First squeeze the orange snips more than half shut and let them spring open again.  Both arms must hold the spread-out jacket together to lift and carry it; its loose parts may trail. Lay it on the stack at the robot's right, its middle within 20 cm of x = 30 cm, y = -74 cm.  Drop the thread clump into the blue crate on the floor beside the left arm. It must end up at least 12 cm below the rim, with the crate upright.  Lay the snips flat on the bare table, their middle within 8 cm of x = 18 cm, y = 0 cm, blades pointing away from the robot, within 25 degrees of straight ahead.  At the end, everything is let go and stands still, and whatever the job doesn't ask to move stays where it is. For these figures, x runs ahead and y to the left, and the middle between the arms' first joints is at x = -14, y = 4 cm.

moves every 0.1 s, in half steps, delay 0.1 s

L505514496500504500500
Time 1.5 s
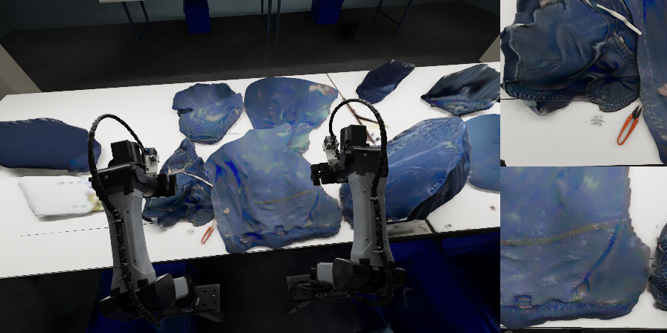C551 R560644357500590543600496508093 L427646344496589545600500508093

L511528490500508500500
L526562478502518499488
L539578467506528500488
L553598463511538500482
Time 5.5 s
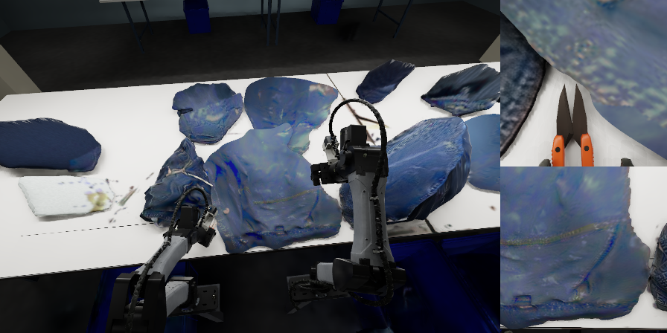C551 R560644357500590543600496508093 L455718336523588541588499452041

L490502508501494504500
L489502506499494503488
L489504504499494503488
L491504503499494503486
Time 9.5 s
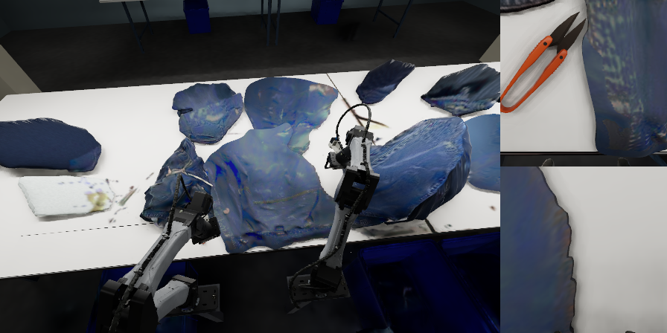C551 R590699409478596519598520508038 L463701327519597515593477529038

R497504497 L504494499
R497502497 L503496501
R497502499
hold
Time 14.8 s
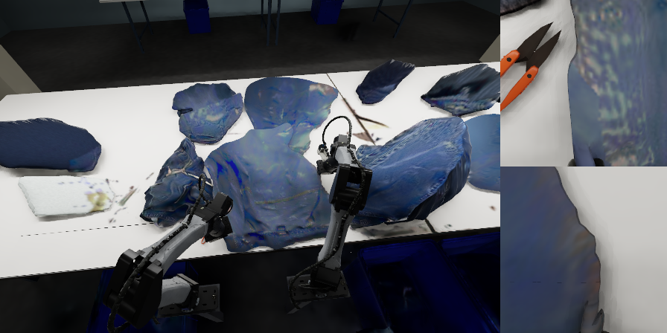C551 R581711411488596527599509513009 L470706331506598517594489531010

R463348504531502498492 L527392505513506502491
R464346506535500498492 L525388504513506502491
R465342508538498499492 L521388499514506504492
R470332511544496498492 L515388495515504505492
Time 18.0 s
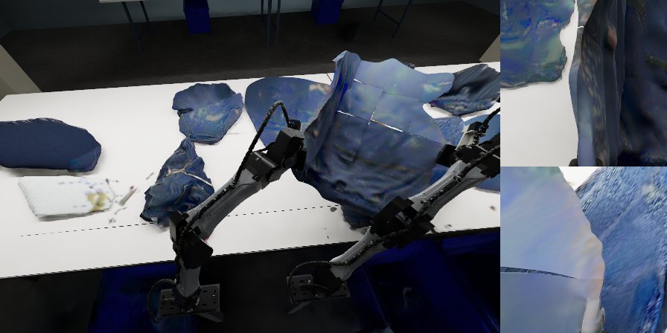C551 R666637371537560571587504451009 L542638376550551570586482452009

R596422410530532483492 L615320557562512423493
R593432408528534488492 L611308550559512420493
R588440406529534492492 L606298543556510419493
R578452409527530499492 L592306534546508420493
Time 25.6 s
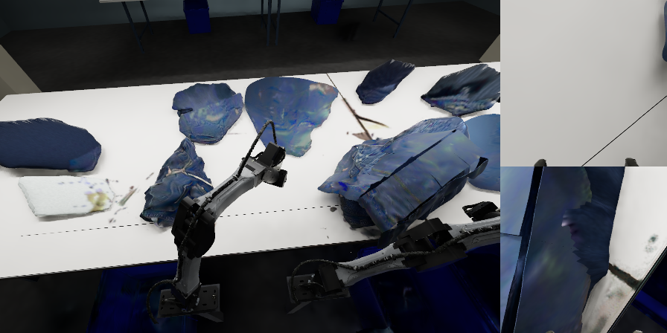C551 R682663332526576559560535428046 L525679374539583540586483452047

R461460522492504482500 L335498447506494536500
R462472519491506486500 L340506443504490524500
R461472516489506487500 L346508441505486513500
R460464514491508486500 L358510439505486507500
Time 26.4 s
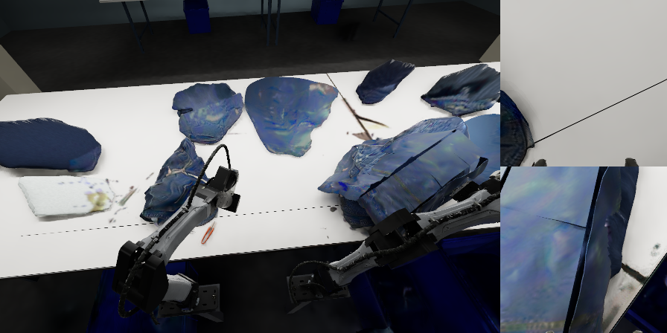C551 R663646338541574554566517427046 L476688353515589542595500467047

R457468511492508488500 L388526435506490498500
R457468511490510489500 L390528433506492498500
R457468511490510489500 L389530431504492499500
R457468511490510489500 L396530432504496499505
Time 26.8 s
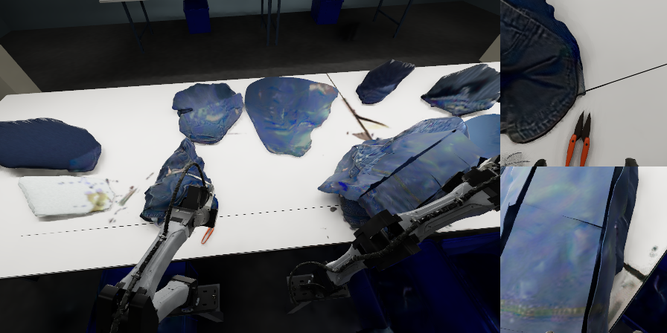C551 R654638340547572551567508426046 L455694342509589545598501480047

R458476506491510493500 L404532432502498499505
R465486504490510495500 L423530436499504498500
R471492502491510499500 L442528444499508498500
R483502500492510501500 L469518460499514498500
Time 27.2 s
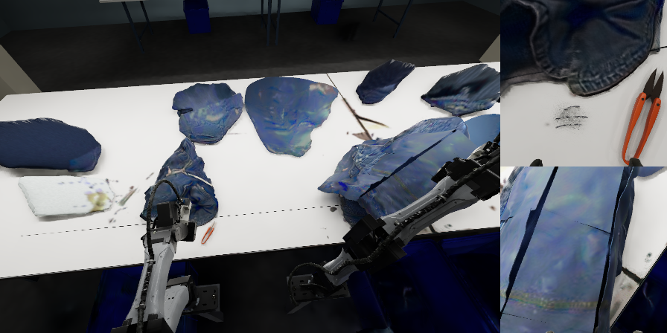C551 R646630343553569549567500426046 L437700332503589546600501491051

R491506499494510502500 L488510470501516497500
R499508496496510501500 L503502484503516497500
R501508497497508503500 L509498490503512497500
R504510499497508503500 L514498493502510495500
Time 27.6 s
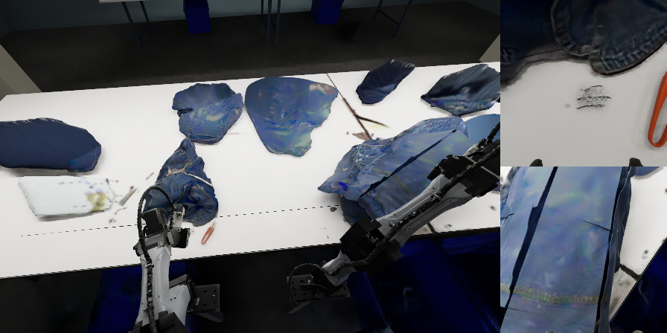C551 R643629343555570546566498425046 L432702328503589545599502489051

R504512501498506505500 L513496494501508496500
R505512502499506504500 L513496494501506496500
R505510502499504503500 L510496492501506496500
R505510502 L509496495
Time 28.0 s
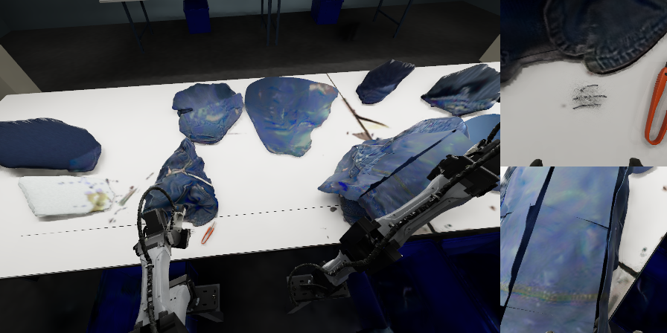C551 R643629343555570545565498424046 L433702328505589545599501487051

R505510502 L505498496
R505508502
R505508502
R505508502
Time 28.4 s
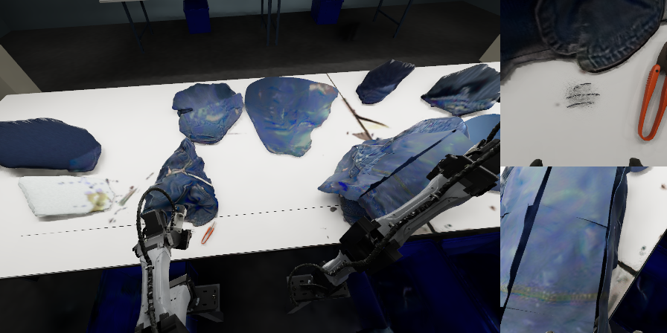C551 R643629343555571544564498423046 L434702327507589546599500485051

R505506502
R505504502
R505502502
R503500503
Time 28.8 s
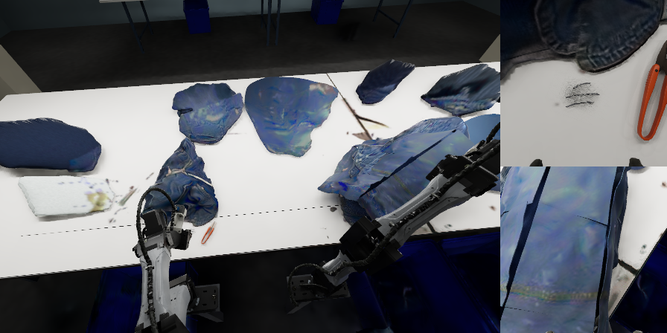C551 R643630343555571544564498423046 L434702327507589546599499485051

hold
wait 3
L501522521
L503542539
L504554554
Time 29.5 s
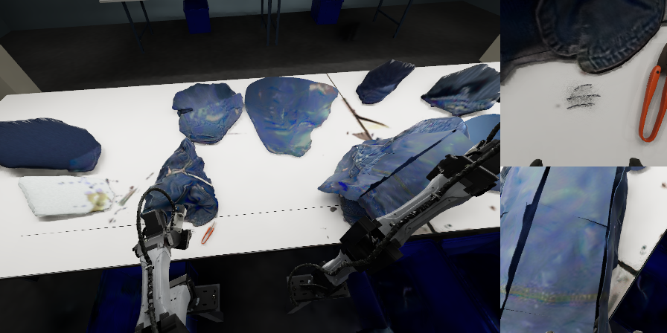C551 R644630343555571544564498423046 L434703328508589546599499485051

L499542547
L492528545508494506500
L490520544511494507500
L494528538508496506500
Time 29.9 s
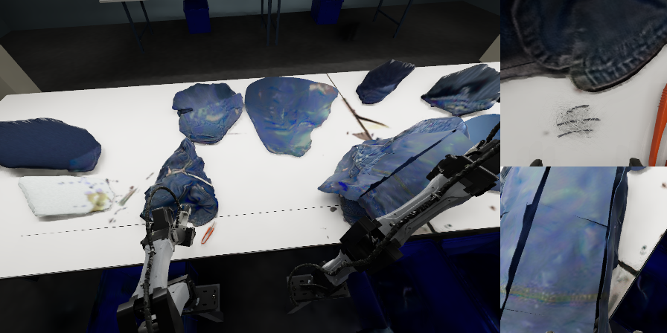C551 R644630343555571544564498423046 L435711333509590544599498484051

L493528530504496505500
L495520527506496504500
L493516523506496504500
L495518517503496503500
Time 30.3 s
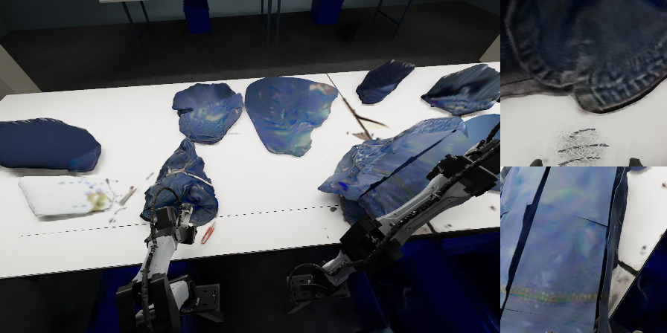C551 R643630343555571544564498423046 L435715336508589545599499484051

L498520511
L497520510
L499518509
L496512508
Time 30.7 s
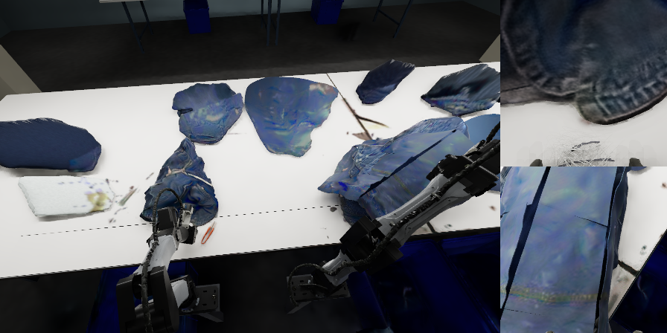C551 R643630343555571544564498423046 L435718337508589545599499485051

L498506507
L498504505501498504495
L497504503501498502495
L499506503501498502494
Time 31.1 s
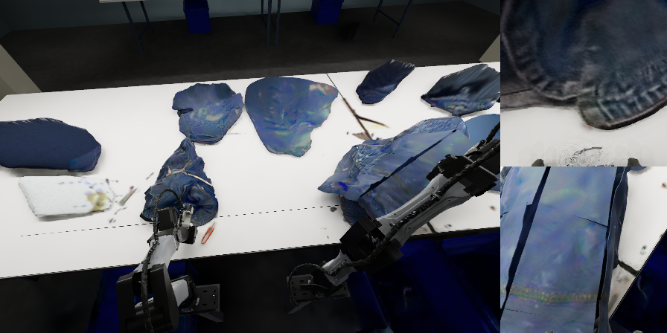C551 R643630343555571544564498423046 L435719338508589546599499485048

L499506503501498502494
L498506501499498503494
L500504500498498501494
L499504498498500501494
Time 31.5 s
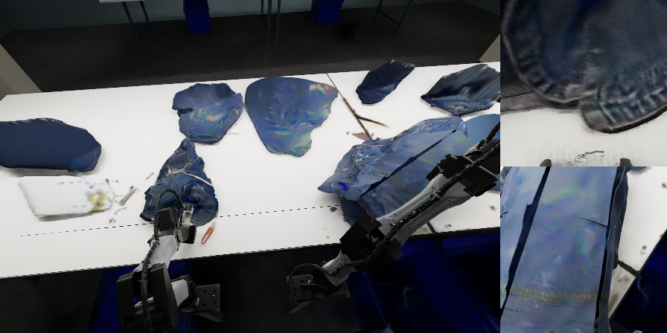C551 R643630343555571544564498423046 L434719339507588547599500486039

L501502497497500499494
L502502495497500499494
L502502495497500499494
L502502495497500499494
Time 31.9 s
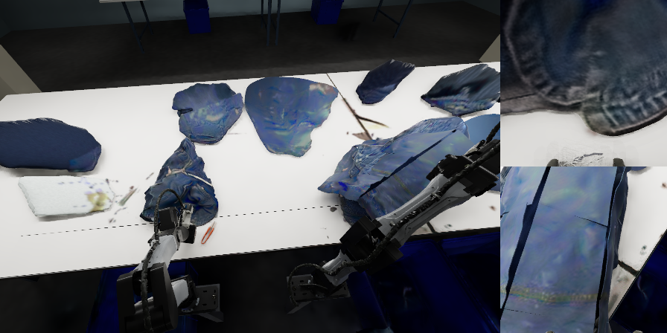C551 R643630343555571544564498423046 L434719339506588547599501486032

L502502495497500499494
L502502495497500499495
L502502495497500499507
L502502495
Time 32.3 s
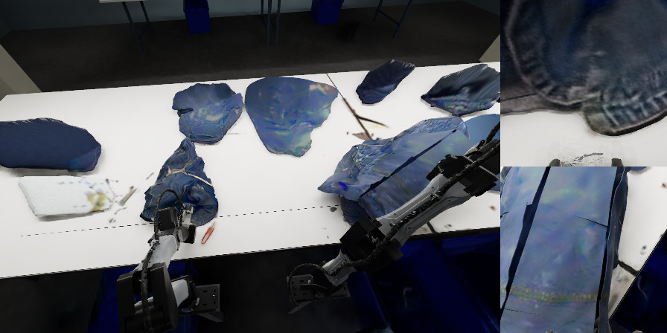C551 R643630343555571544564498423046 L434719339506588547599501486031

L502502495
L502502495
L502502495
L502502495
L501502497
hold
L501486496
L501472491
L495432480
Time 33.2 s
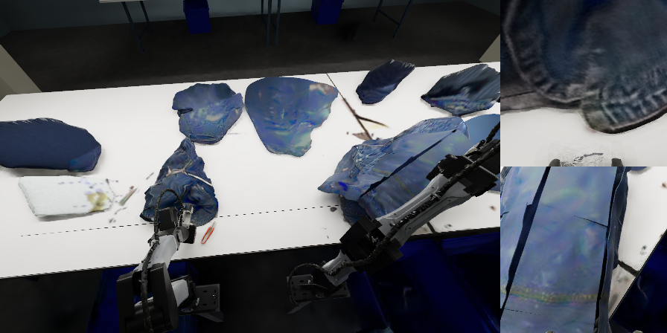C551 R643630343555571544564498423046 L434719338507589545599500486031

L485392480
L466374480507490502500
L450384467503480501500
L442428448490464497500
